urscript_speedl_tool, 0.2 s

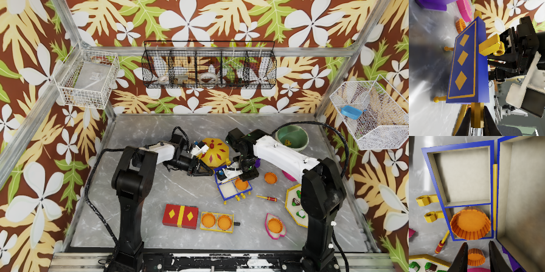R 157 796 422, 3 100 0, -31 0 95, 23. L 23 788 438, 94 21 -27, 13 -95 -28, 14. Camera 888, 0 78 63, 100 0 0

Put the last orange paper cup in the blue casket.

speedl(in_tool([-0.236, 0.002, 0.056, -0.04, 0.04, 0.16]), a=5) # right
rq_move(194) # right
speedl(in_tool([0.000, 0.000, 0.000, 0.00, 0.00, 0.00]), a=5) # left
rq_move(255) # left
